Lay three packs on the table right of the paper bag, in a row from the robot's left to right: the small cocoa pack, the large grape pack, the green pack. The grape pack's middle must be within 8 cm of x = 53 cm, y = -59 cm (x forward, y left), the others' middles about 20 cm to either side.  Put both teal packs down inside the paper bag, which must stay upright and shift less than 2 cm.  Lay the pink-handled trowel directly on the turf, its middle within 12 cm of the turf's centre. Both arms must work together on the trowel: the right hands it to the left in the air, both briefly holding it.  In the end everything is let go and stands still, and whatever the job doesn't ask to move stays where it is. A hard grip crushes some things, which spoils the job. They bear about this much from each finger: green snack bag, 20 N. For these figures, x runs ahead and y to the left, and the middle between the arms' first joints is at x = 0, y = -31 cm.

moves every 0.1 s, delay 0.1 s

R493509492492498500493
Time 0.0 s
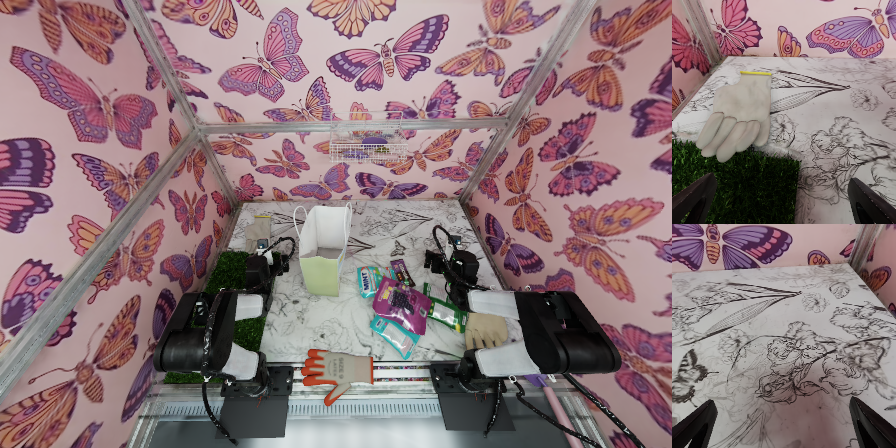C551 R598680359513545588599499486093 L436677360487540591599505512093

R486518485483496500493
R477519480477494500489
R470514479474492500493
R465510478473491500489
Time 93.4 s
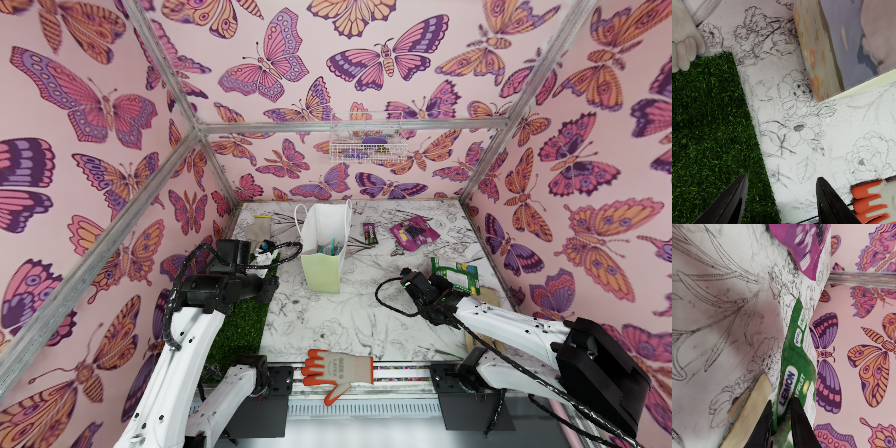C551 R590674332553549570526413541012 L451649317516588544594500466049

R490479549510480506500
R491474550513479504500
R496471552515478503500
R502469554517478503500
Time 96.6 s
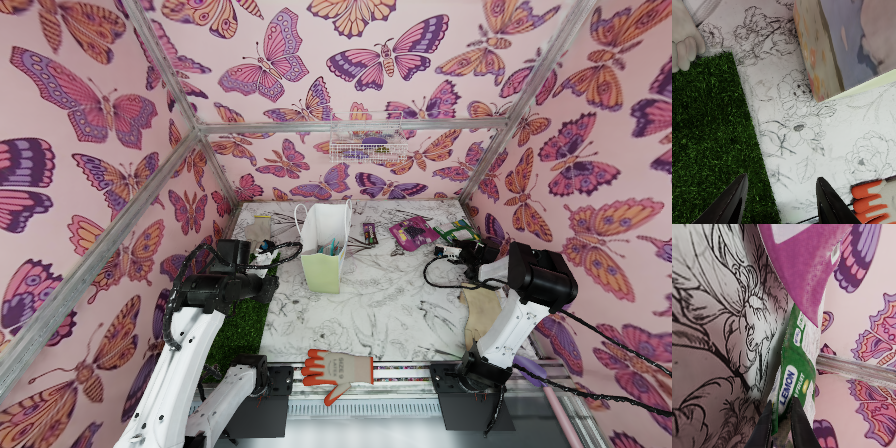C551 R625693382501541591503409541011 L451649317516588544594500466049

R499507504502498500523
R499504504503498500514
R498503503503497500500
R498503503503497500500
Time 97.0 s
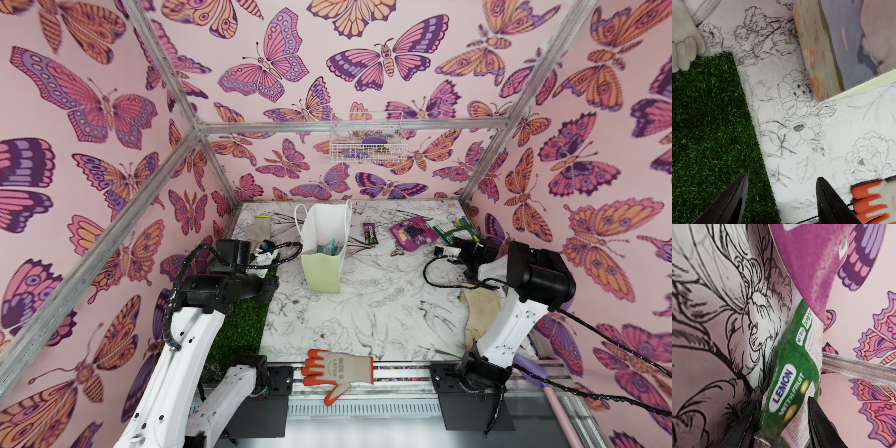C551 R626694382502542591503409542033 L451649317516588544594500466049

R498503503503497500500
R498503503503497500500
R498503503503497500500
R498503503503497500500
R498503503503497500500
R498503503503497500500
R498503503502497500500
R497503501
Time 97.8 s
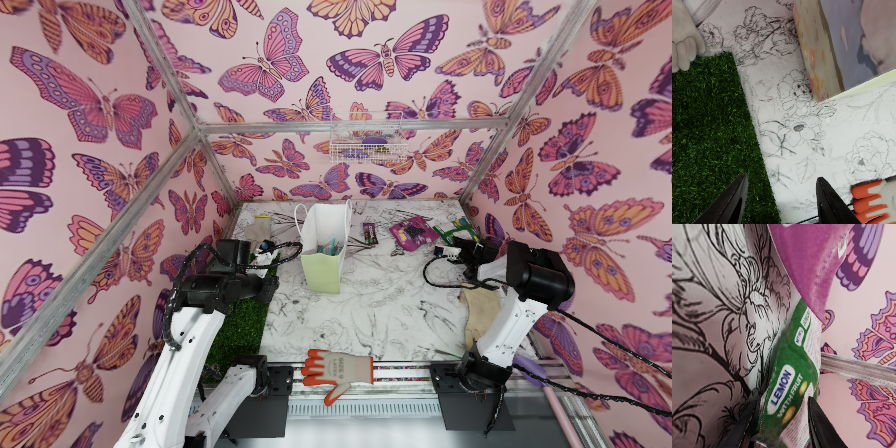C551 R626694383501540592502408540033 L451649317516588544594500466049

R497503500
R497503499
R497503499
R497503499
R497503499
R497503499
R496500489501498501500
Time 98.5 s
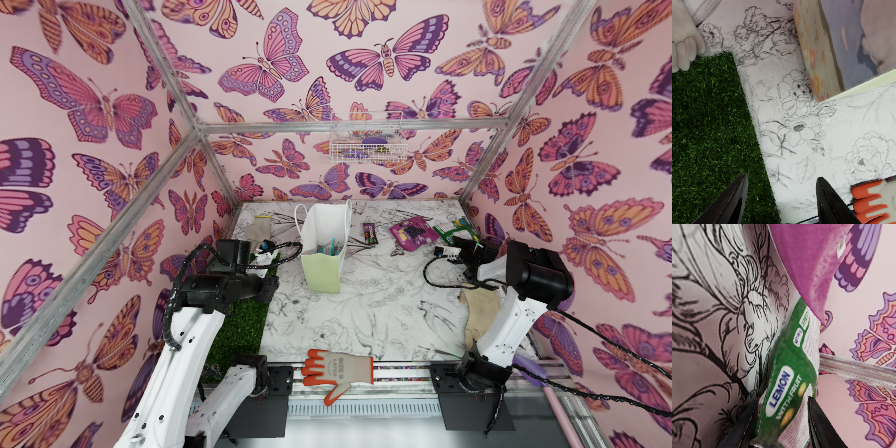C551 R626694383501540592501408540033 L451649317516588544594500466049

R495497479502497500500
R494500466499497501500
R494502459495498503500
R496495457491501505500
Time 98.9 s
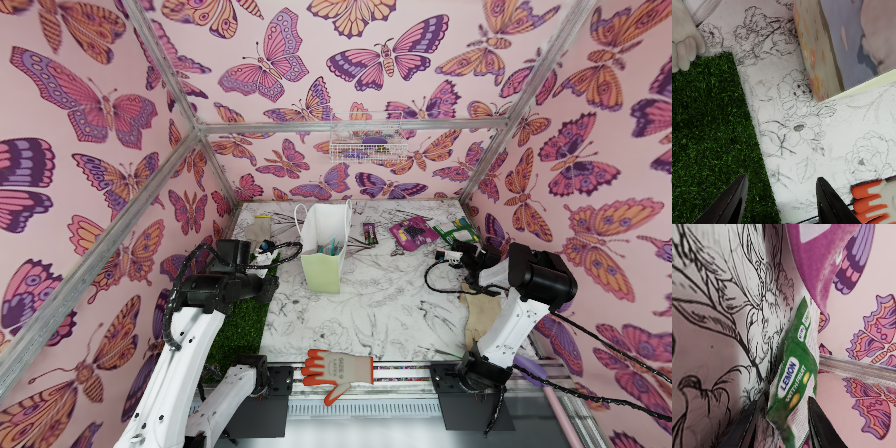C551 R625694376499538592501408538033 L451649317516588544594500466049

R498488457487503506500
R506484452483512508500
R515481448482520508500
R521482443481527508505
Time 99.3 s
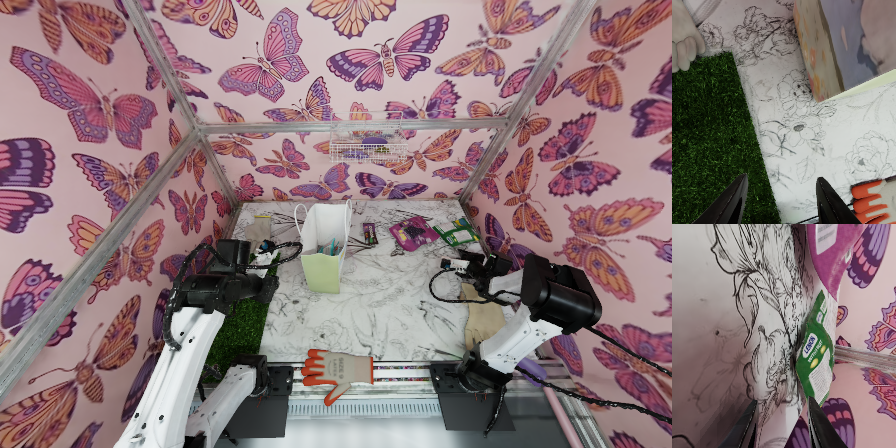C551 R626690362502552585511415552033 L451649317516588544594500466049

R524488437479530509505
R524495429477532510506
R522499424475533510500
R519502420475533510505
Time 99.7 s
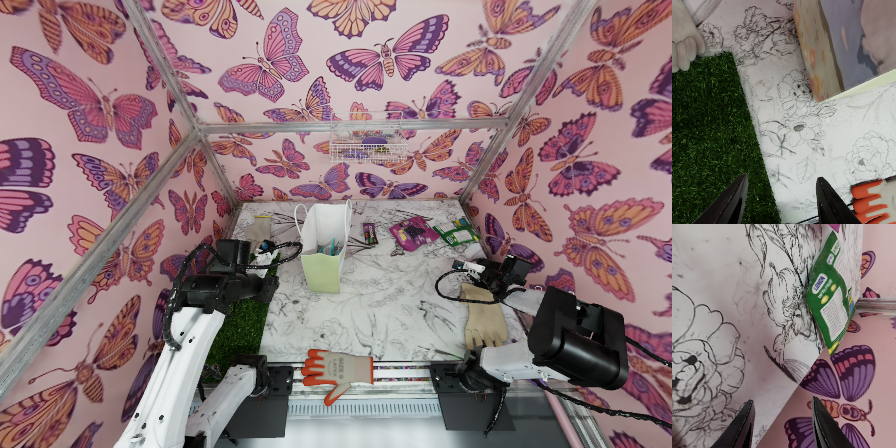C551 R634685343520568571533427560041 L451649317516588544594500466049

R516503418475533510500
R514500419476532509500
R513496422478531508500
R511491425480530506505
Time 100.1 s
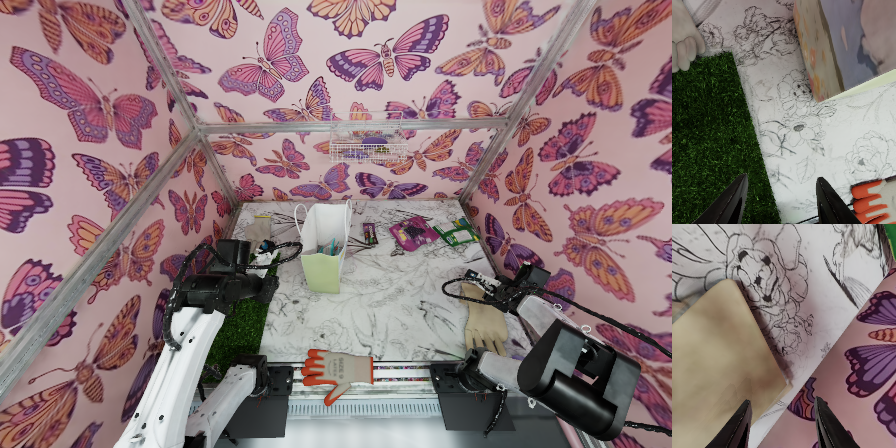C551 R638687319529585543560449562043 L451649317516588544594500466049

R510490426481529505505
R507490426481528504505
R506490426481528504500
R506489426481528503500
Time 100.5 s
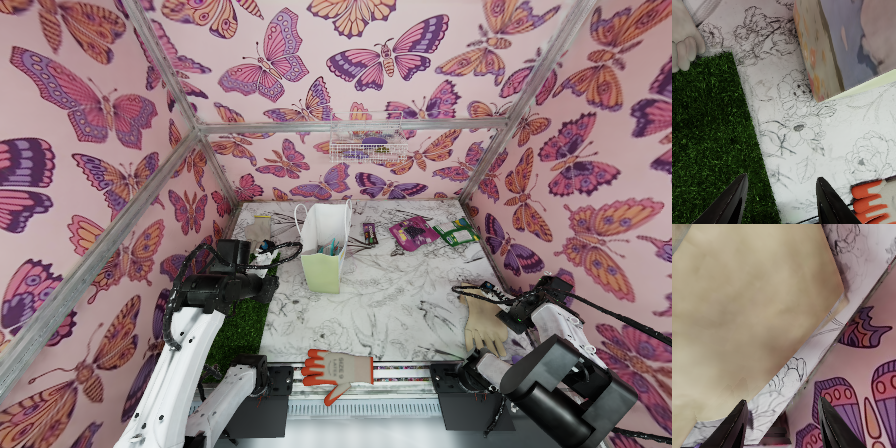C551 R641686297531594516580466550050 L451649317516588544594500466049

R506488426481528502500
R508487429481527501500
R508486431482526500500
R509487439484524499500
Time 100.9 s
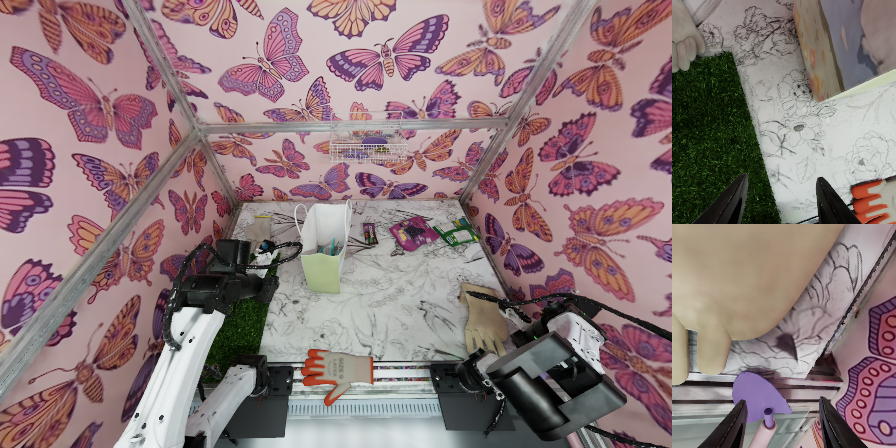C551 R643685275526596490593478528050 L451649317516588544594500466049

R509489447486521499500
R507490457488517499500
R508490463490514498500
R507489470492511497500
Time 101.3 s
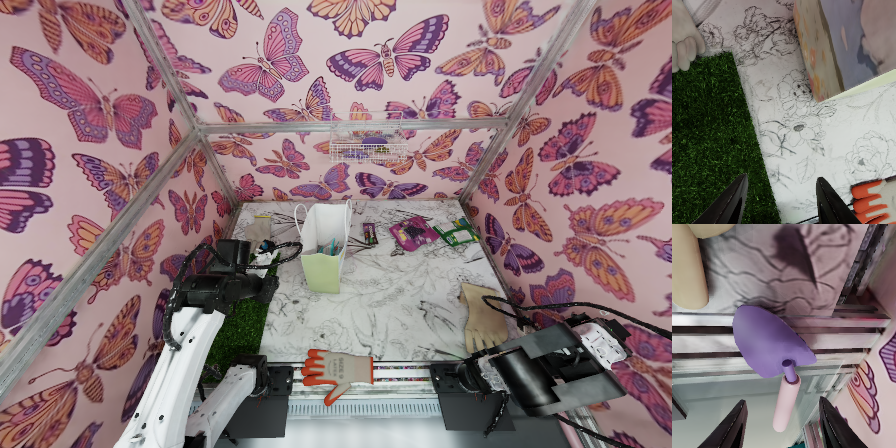C551 R644685260518595474598484509050 L451649317516588544594500466049

R507490474493509497500
R507490481494506497500
R507490485495505497500
R507490490496502496500
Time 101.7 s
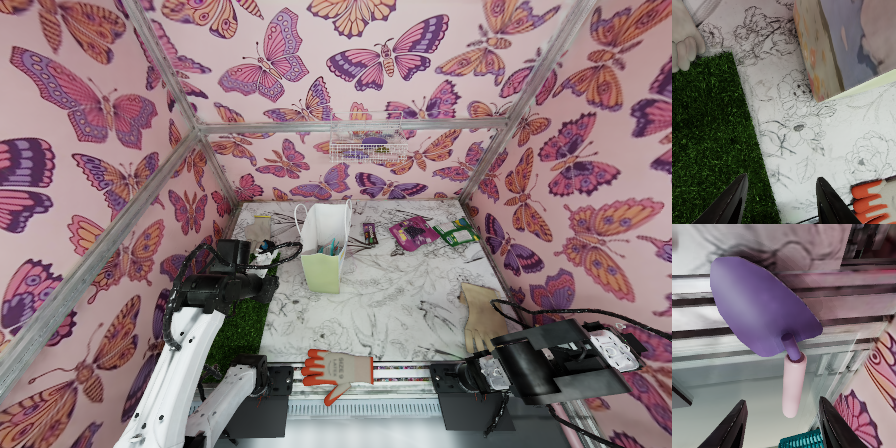C551 R644684254514594469599485501050 L451649317516588544594500466049

R506490493497501496500
R506490495497500496500
R506491496497500496500
R506490496497500496500
R506491496497500496500
R506490496497500496500
R505490496497500496500
R506490496497500495500
R505491497498500496500
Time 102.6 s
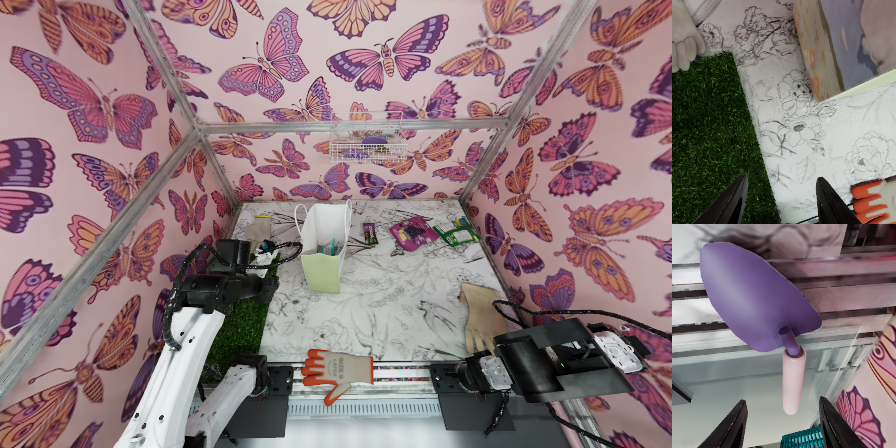C551 R645684253514594468599485500050 L451649317516588544594500466049

R505491497498500495500
R505491497498500496500
R505491497498500496500
R507499493498500495500
R509509489498501496500
R511517486498501496500
R511523486498500496500
R512518489498499495500
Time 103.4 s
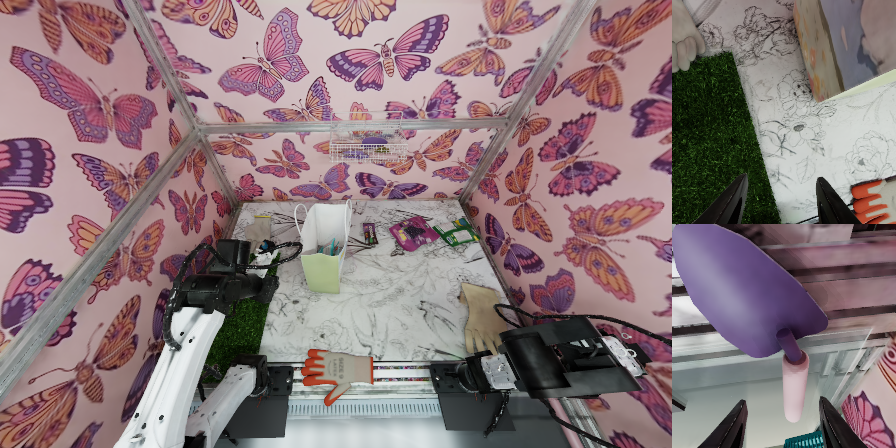C551 R645690250511594467599487497050 L451649317516588544594500466049

R514513492498498493500
R514509494498498493500
R512509493498498494500
R510504494498499495494
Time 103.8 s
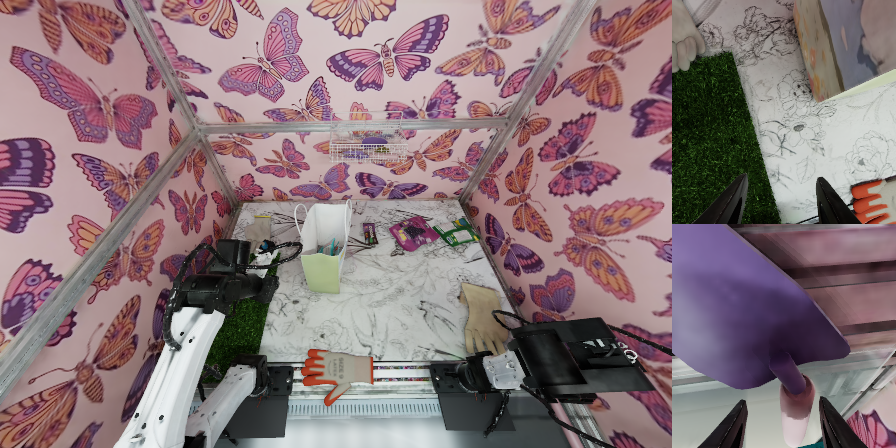C551 R647695248513594467599486498050 L451649317516588544594500466049

R508500496498499495494
R506500497499500496488
R505500497499500496488
R505500498499500496488
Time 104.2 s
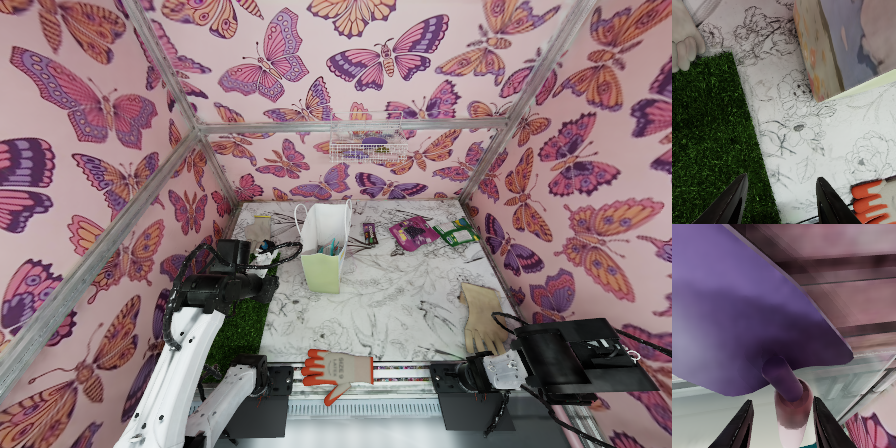C551 R647696247513593466599485498035 L451649317516588544594500466049

R504500498499499496488
R504499499499499497488
R503499499499499497488
R502499499499500497488
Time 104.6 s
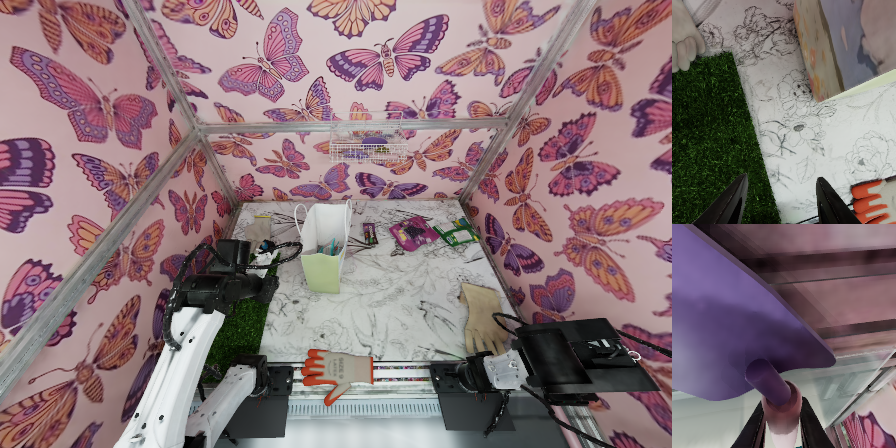C551 R648696247515593466599484498022 L451649317516588544594500466049

R502499499499500497488
R502499499499500497494
R502499499499500497494
R502490500499500497494
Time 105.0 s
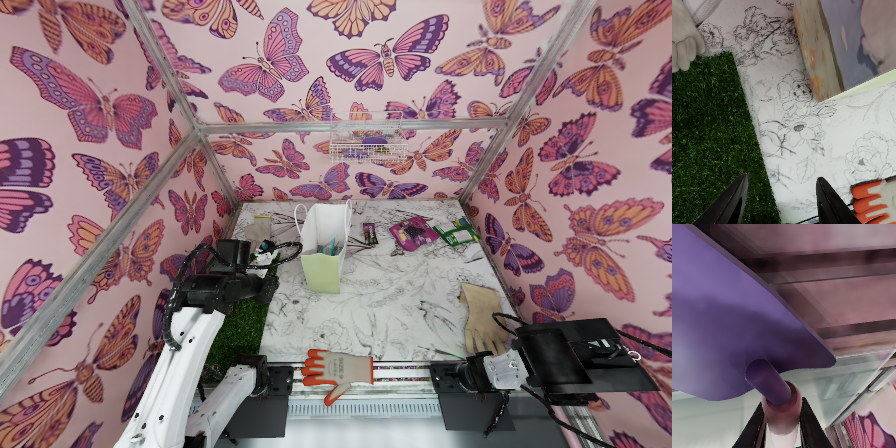C551 R648696247515593466599484498021 L451649317516588544594500466049

R501481500499500498504
R502472501
R503463502
R504459503
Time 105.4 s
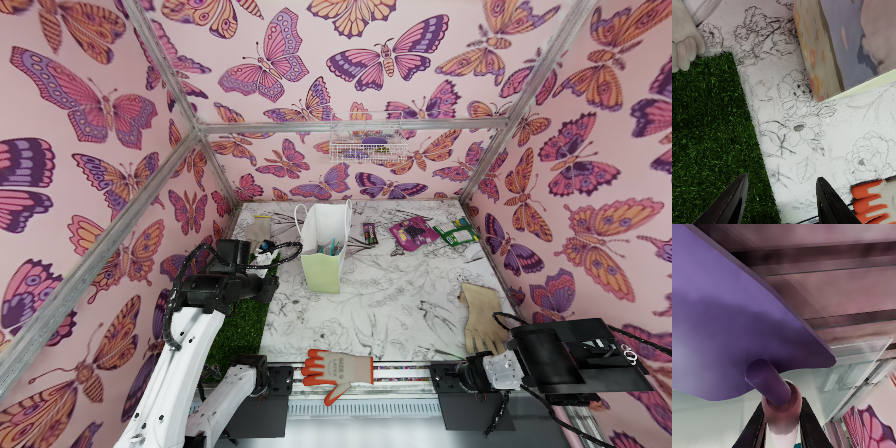C551 R648691247515593466599483498021 L451649317516588544594500466049

R501459503
R497470502
R496481501
R496488500
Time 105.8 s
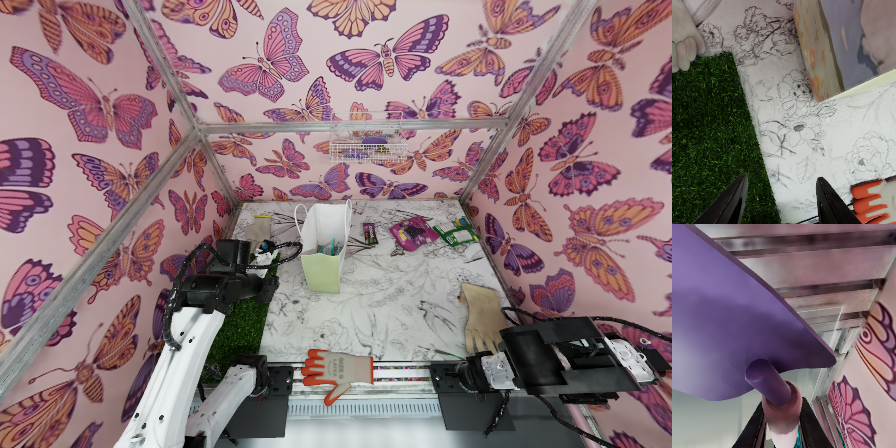C551 R649684248516593466598482498021 L451649317516588544594500466049

R498490500
R501489500
R502489500
R503489500500500497500
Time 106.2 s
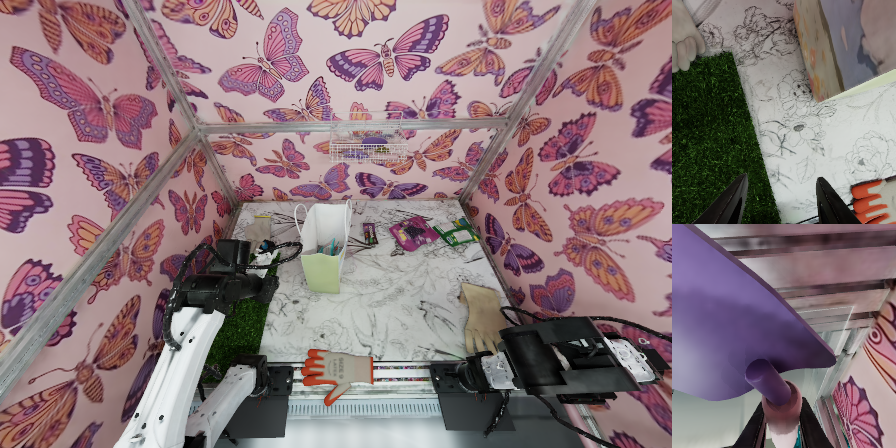C551 R648684248514593466599484498021 L451649317516588544594500466049

R503489500500500497500
R503489500500500497500
R503489500500500497500
R503489500500500497500
R503489500499500497500
R503489500499500497500
R491488508500505499500
R478487517501510502500
R467486524501515504500
R465485528502517504500
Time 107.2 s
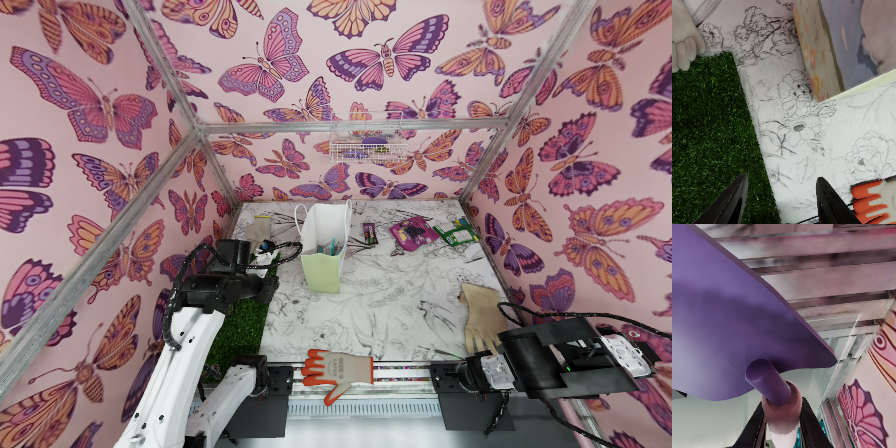C551 R643683253510594466599488495021 L451649317516588544594500466049

R466484531502517504500
R468484533503517503500
R474485526503515502500
R474486527503515503500
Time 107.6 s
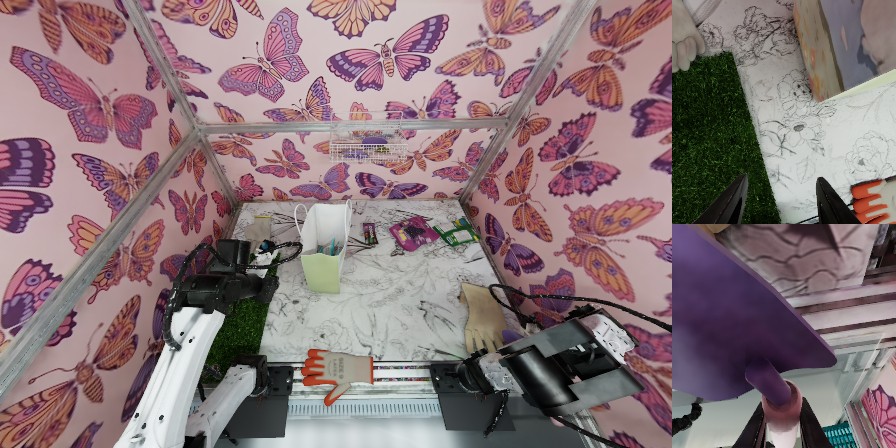C551 R635681264503595468599492485021 L451649317516588544594500466049

R475486530503514504500
R474485537503512504500
R478487530502512504500
R477487529502512504500
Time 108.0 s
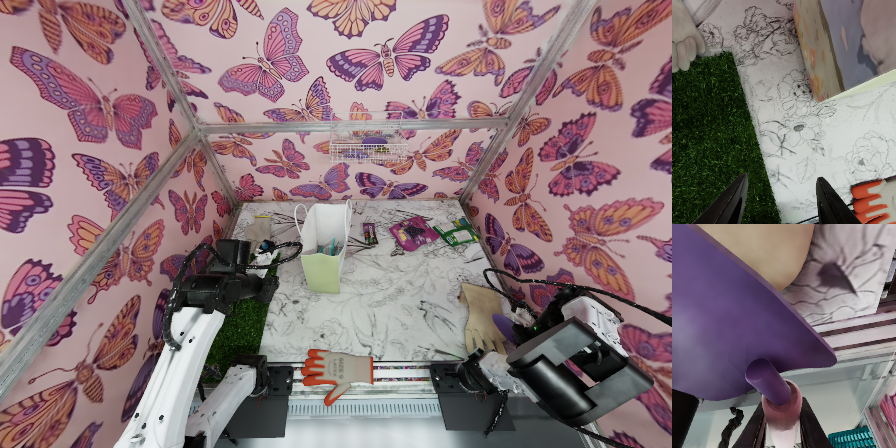C551 R629680275498596471598495478021 L451649317516588544594500466049

R476487531502512504500
R475486537503511504500
R479487530503511503500
R477487528502512504500
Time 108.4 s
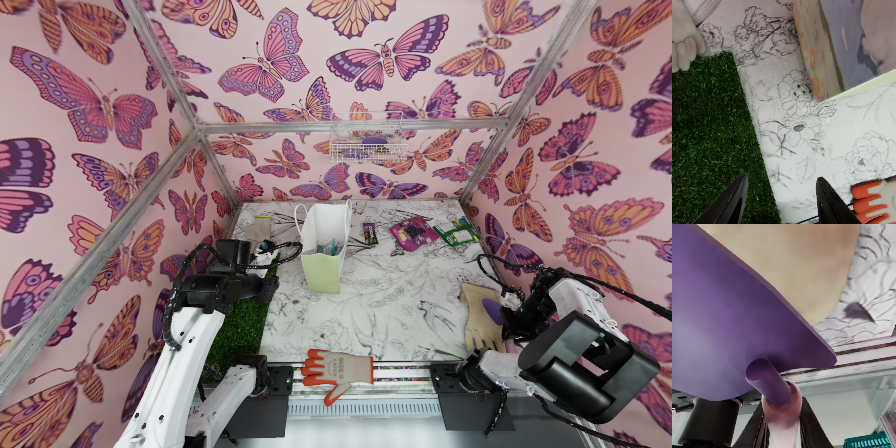C551 R623678286494596474596499473021 L451649317516588544594500466049

R473486529501512504500
R470485534501511505500
R475487527501510504500
R472486523501511505500 L497500501500497501500
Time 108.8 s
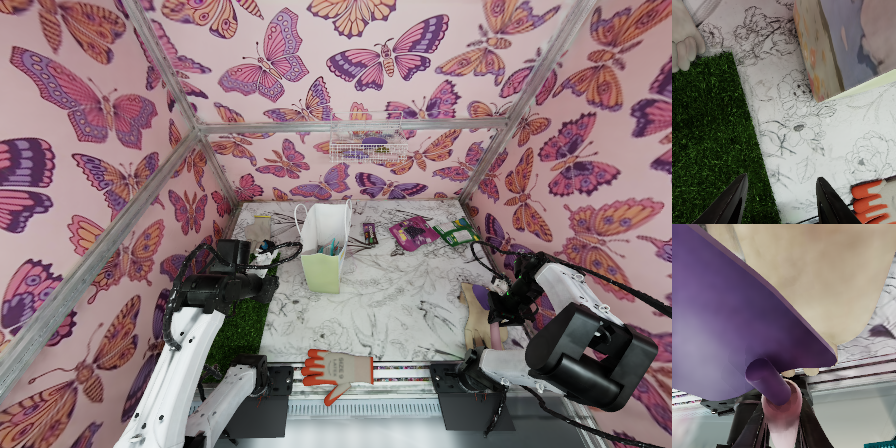C551 R616676296489597477594503467021 L451649317516588544594500466049

R466485521500512505500 L494500502500495501500
R461483524500511506500 L492501502500493502500
R470486517500510505500 L493500502500493502500
R468486513499511505500 L502496499504495503500
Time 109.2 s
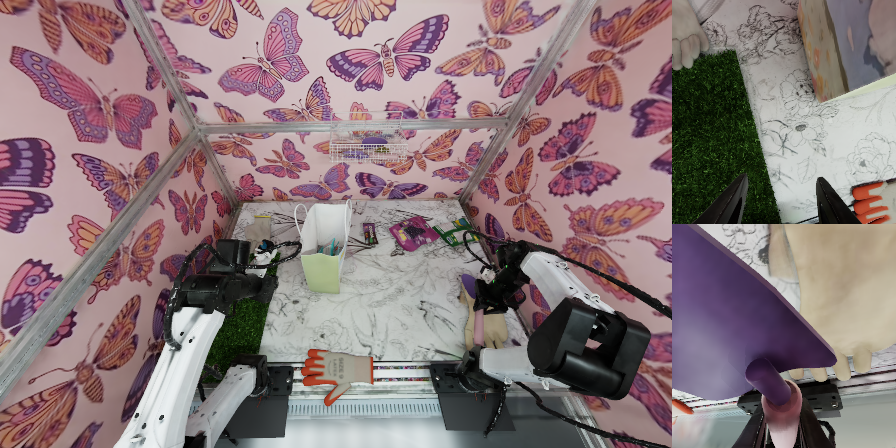C551 R607674304484597479592507461021 L450649317513589544595501470049

R464485511499512505500 L511491496507497505500
R456483514499511505500 L518487494510499506500
R467485510499510505500 L510491496507496505500
R466485509499511505500 L509494498507496504500
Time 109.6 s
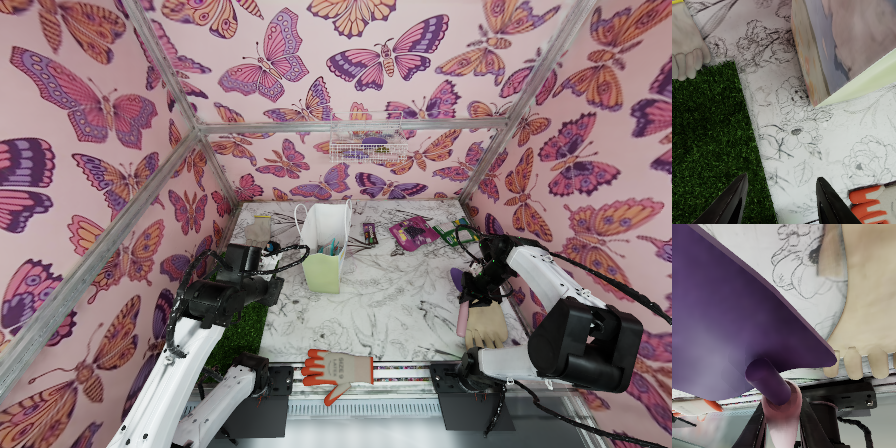C551 R596672308479596481589510456021 L457645315513585551594507466049

R463485508499512505500 L512495499507497504500
R455483510499511505500 L521494498509501504500
R466485508500509504500 L513496500507499503500
R467485510501511504500 L512497502507498503500
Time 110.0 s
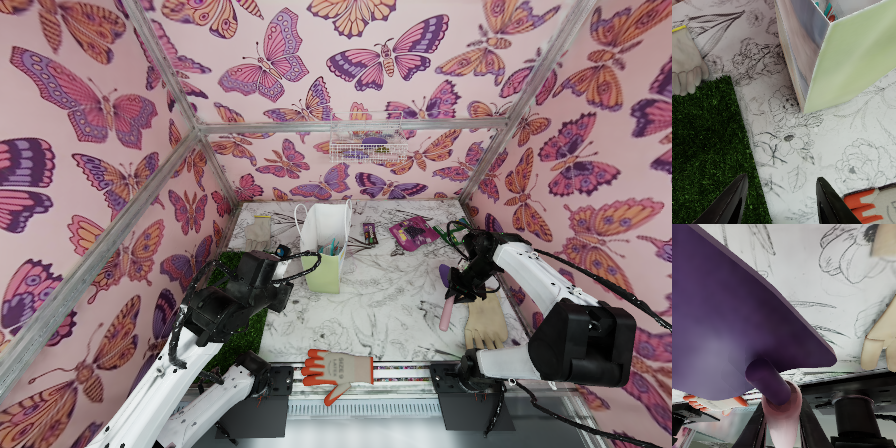C551 R585670310475595481586513450021 L464643312514581557591512461049

R464485511502511504500 L515497502508498504500
R457484514503511505500 L525496499510502504500
R467485513503509504500 L516498501508500503500
R467485514504510505500 L516499503508498504505
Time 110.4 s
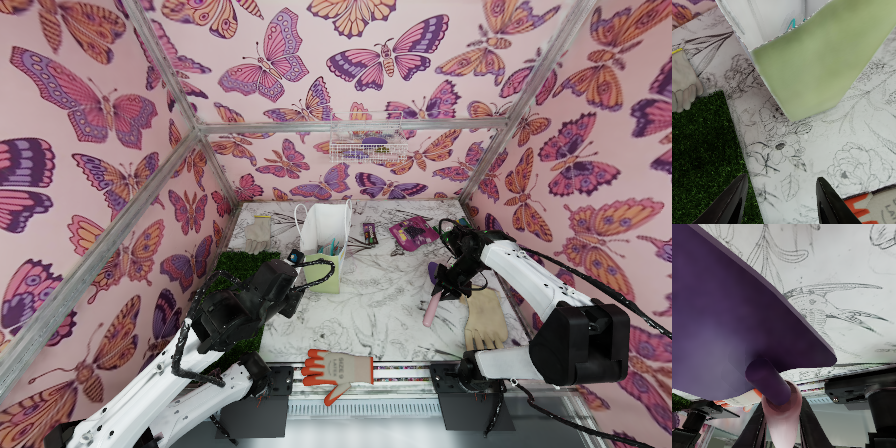C551 R574669312471594482582515444021 L471642311516577561588516456049

R464484515504510505500 L520498502509499504505
R456483517505510505500 L531498498510503505500
R465484515505509505500 L521497501509500503500
R465485516504510505500 L521496500510500503500
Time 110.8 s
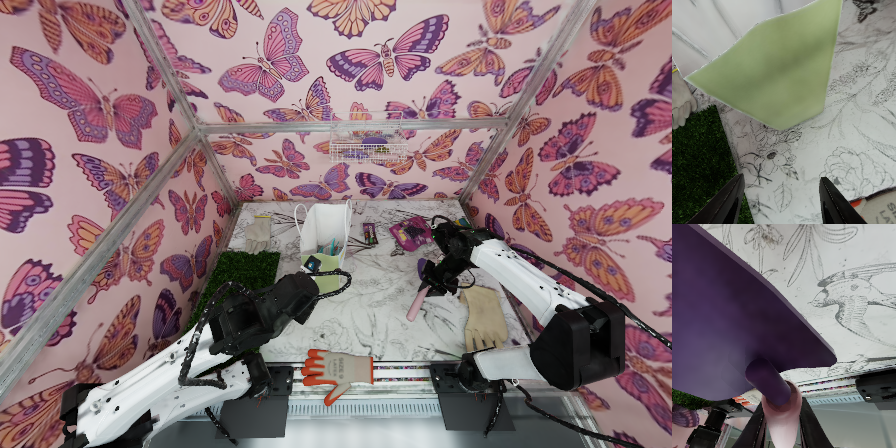C551 R563666315467593487578519440021 L481642309518574564584523450054

R462485515504510506500 L526495498512501504500
R455482517505510507500 L536496493513505505500
R461483515505508507500 L528494496511503503500
R462482516505510507500 L527492498512502502500
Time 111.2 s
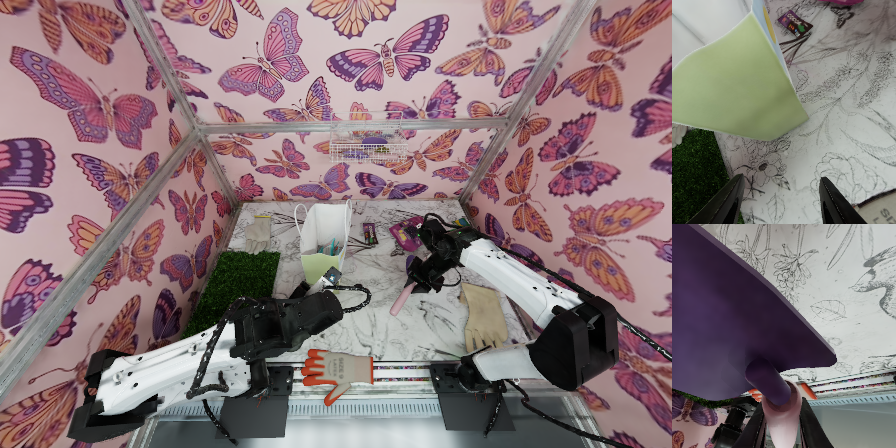C551 R552665317463592490573523436021 L491644305519571568577532445054

R460482515504510507500 L531491497513503501500
R454480515505510508500 L538488494514505500500
R460481514504508508500 L533488497512504500500
R466482510504506507500 L528492498510502501500
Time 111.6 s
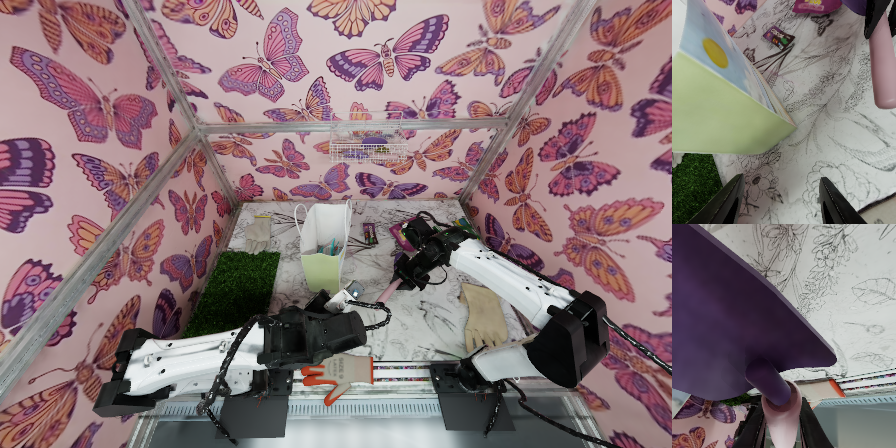C551 R541663319459591495568527431021 L502645302522566572571540442054

R472484507503503505500 L522495498508502502500
R474485504503501504500 L520499497506503503500
R478486504504500504500 L517500497505503503500
R481486504504500504500 L514498499505502502500
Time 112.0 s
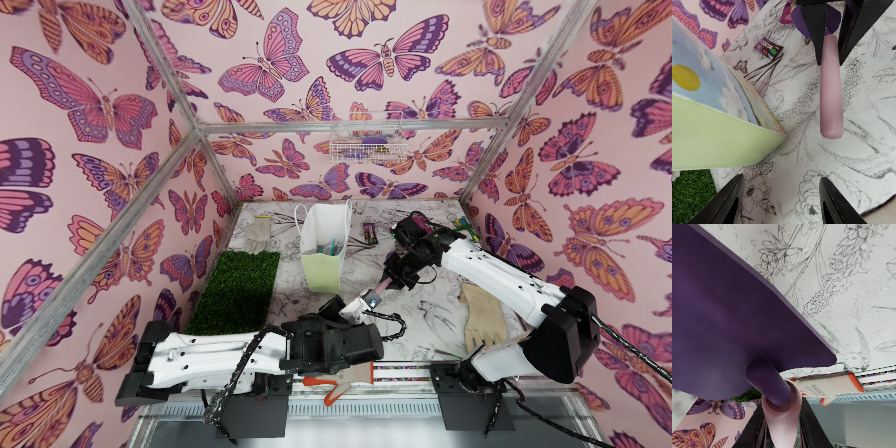C551 R534662319457590494567527431021 L508647300523565573567544440054

R484486504504500503500 L513497499505502502500
R486486505504500503500 L511496499505501502500
R486487505504500503500 L510496500505501502500
R488488505504500503500 L509496500505501502500
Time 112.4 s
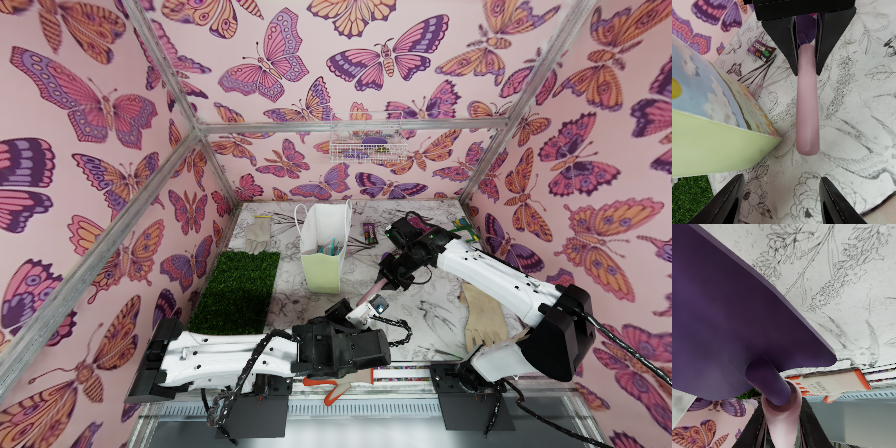C551 R531661318456590494567528431021 L511649298523565573564546439054

R488488505504500503500 L508495500505501502500
R490488505504500503500 L507494500505501502500
R492487506504500503500 L506494501504501501500
R493488506504500503500 L504493502504500501500
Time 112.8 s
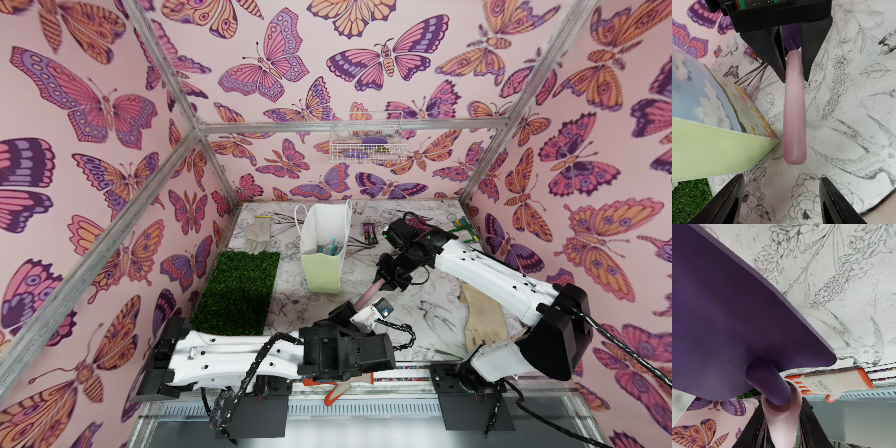C551 R530661318456590494567528431021 L513650298523565573562547438054

R493488506504500502500 L503493502504500501500
R494488506504500502500 L503493502504500501500
R494488506504500502500 L502494502504500501500
R495488505504500502500 L502494503504499501500
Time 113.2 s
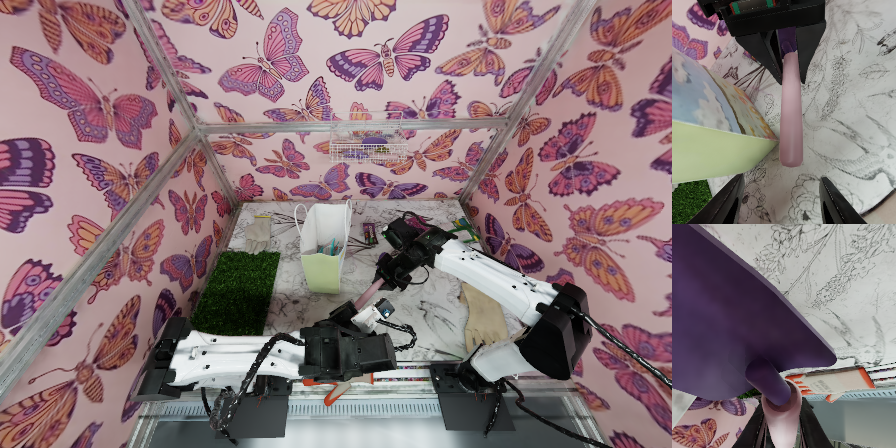C551 R530661318456590494567528431021 L513650298524565573562548438054

R495488505504500502500 L502494502504499501500
R495489505504500502500 L502493502504499501500
R495488505504500502500 L502493502504499500500
R495488505504500502500 L501493503504499500500
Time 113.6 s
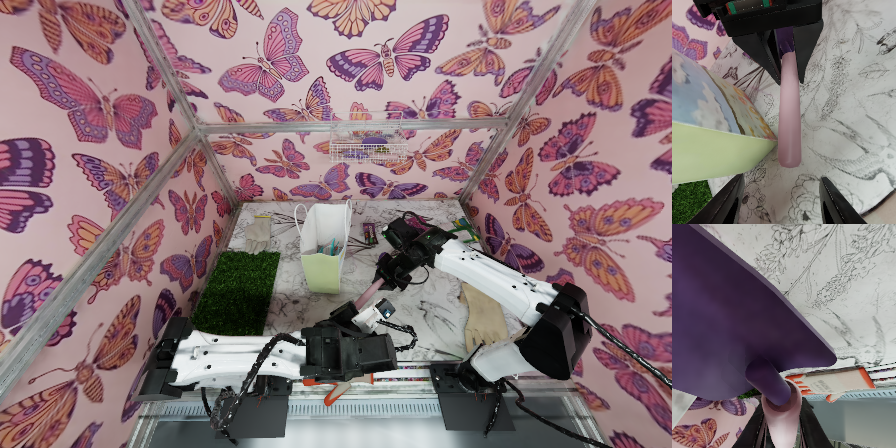C551 R530661318456590494567528431021 L513650298523565573562548438054

R495488505504500502500 L501493503504499500500
R495488505504500502500 L501493503504499500500
R495488505504500502500 L500493503504499501500
R496490505503500502500 L500493503504499501500
R498494503 L500493503504499501500
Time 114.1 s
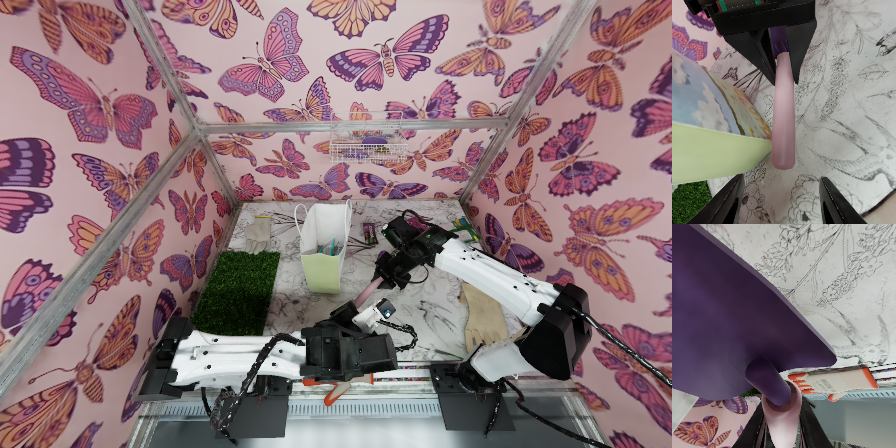C551 R528659319455589495567531432021 L514650298524564573562548438054

R500497502 L500493503504499501500
L500493503504499501500
L500495502503500501500
L499498501
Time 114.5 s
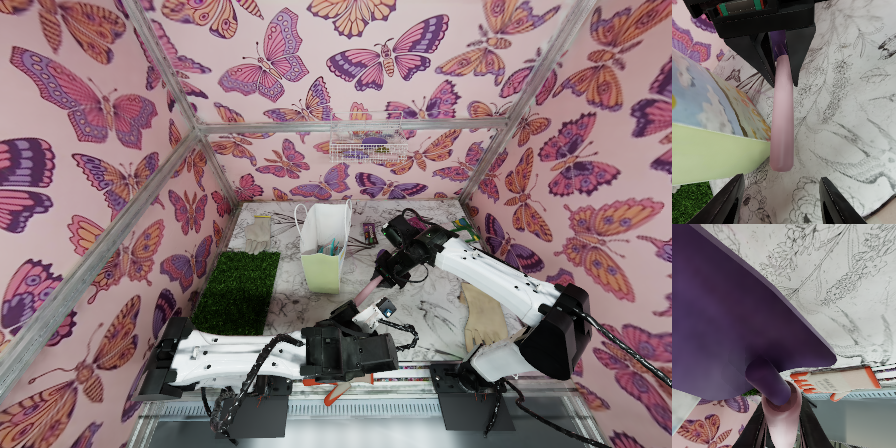C551 R528658319454589496567531432021 L514649298523563574563549439054

hold
hold
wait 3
L502507507
L503514514500499501500
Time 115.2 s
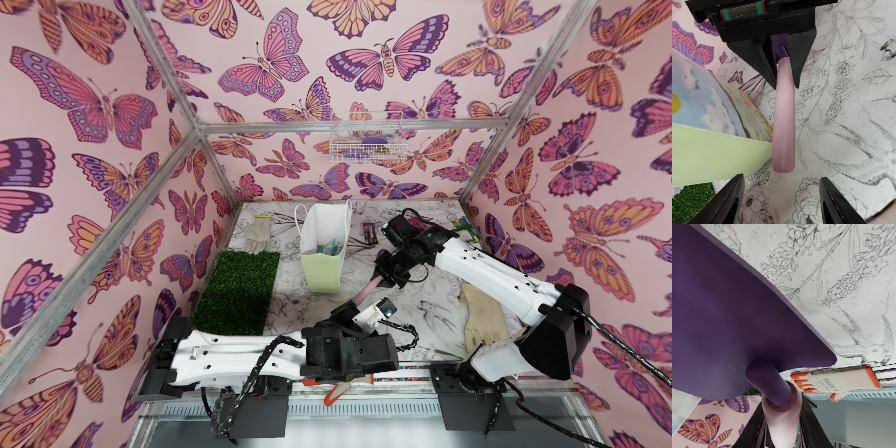C551 R528658319454589496567531432021 L514648298523562575562550439054

L506520519499498501500
L506524520
L507522514
L507519510497501499500
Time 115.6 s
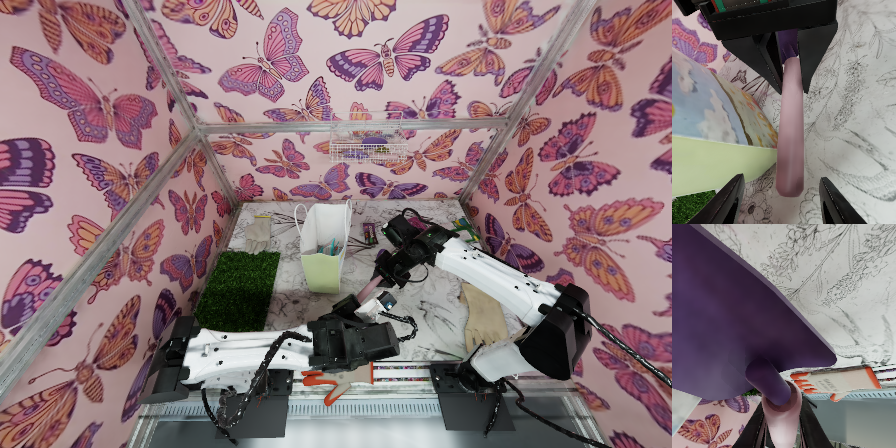C551 R528658319454589496567531432021 L515652305520562576563552442054

L507516508497502499500
L506516508497501499500
L505515506497501500500
L504515505497501500500
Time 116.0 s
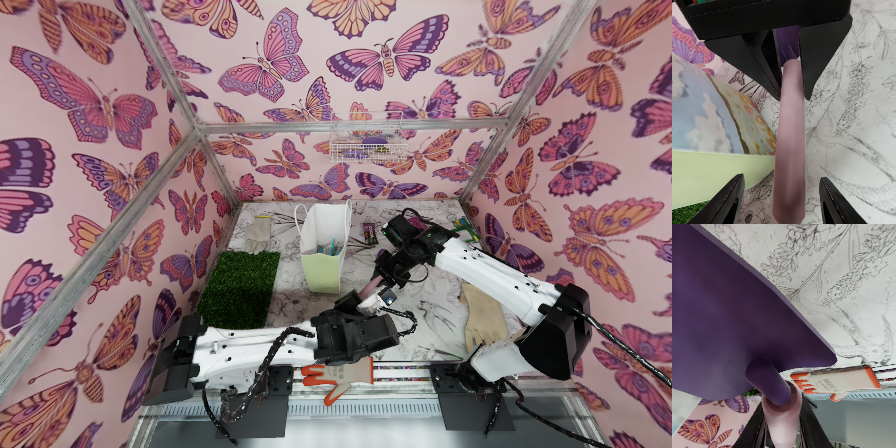C551 R528658319454589496567531432021 L516654307520562576563551442054

L503515505497502500500
L503515505497501499500
L503516505497501500500
L503513503497501499493
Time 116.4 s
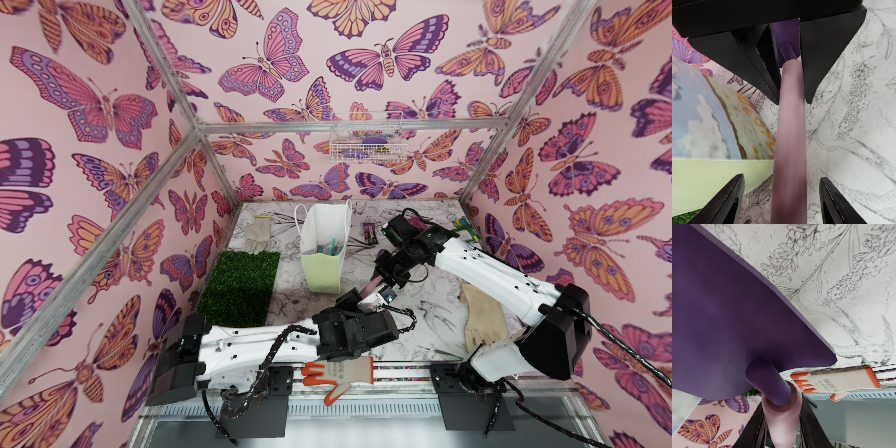C551 R528658319454589496567531432021 L517656309520562576563551442054

L502512501497501500493
L501510500497501500486
L501510500497501500486
L501510500497501500486
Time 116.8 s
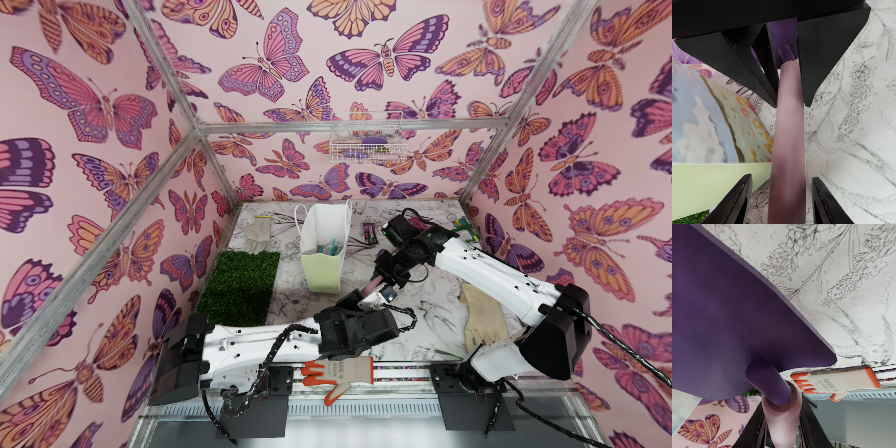C551 R528658319454589496567531432021 L517657310520562576563551441036

L501510500497501499486
L500509500497501499486
L499509501498500500486
R501501498 L499509500498500500486
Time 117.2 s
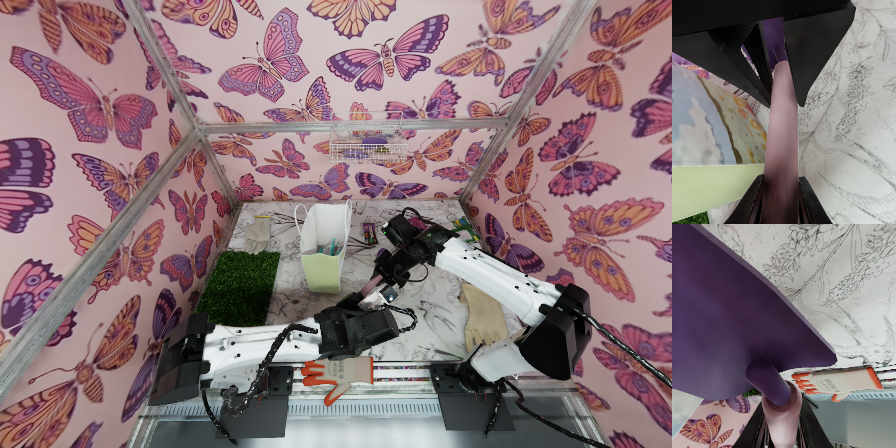C551 R528658320454589497566532432021 L518657309521562575562551441024

R500501498 L499508500498500500493
L499508501498500500493
L499508501498500500493
R501501499 L499509500
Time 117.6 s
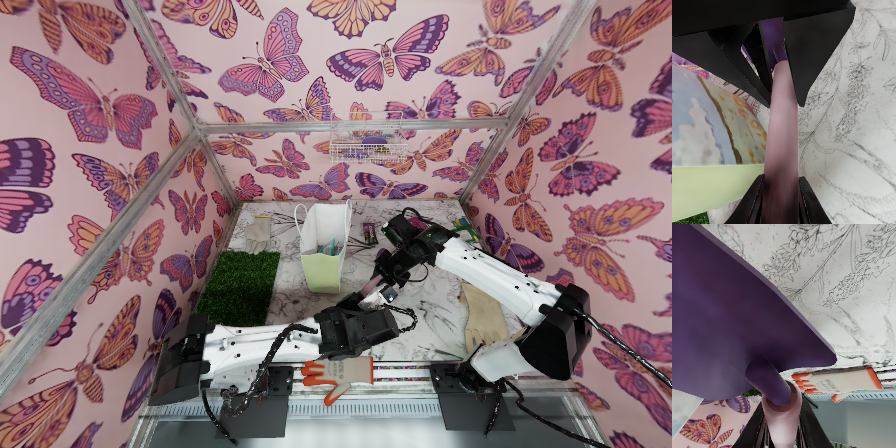C551 R528658320454589497566532432021 L518657309521562575562551441024

R501501499 L499508500
R501501498 L499508500
R501501498 L499509500
R501501498 L499508500
R501501499 L498509500
R501501499 L498509500
R501501499 L498509500
R500501498 L498509500
R500501498 L498509500
L498508500
L497507500
R499500498 L497507500
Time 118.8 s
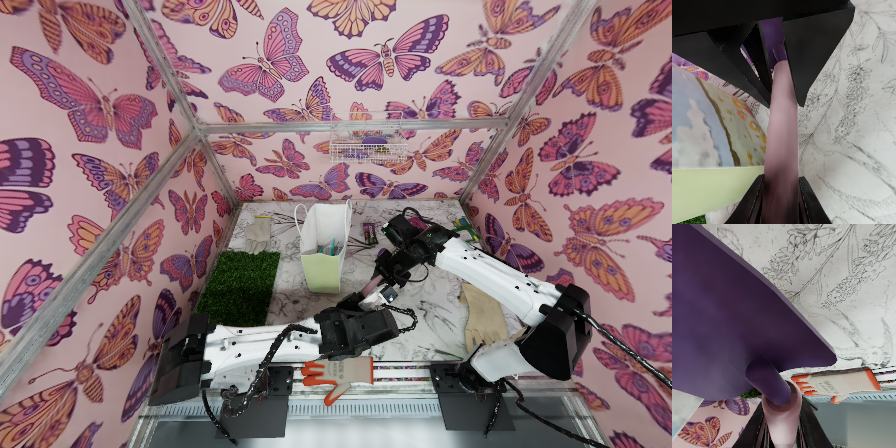C551 R529658320455589497566531432021 L518657310522562576563550441024

R499500498 L497507500
R499500498 L497506499
R499500498 L497506499
R498500497 L497507499
R498500497 L497506499
R499500497 L497506499
R499500498 L497506500
R499500498 L497506500
R500500495498499501534 L496506500
R501501492497499500534 L496506500
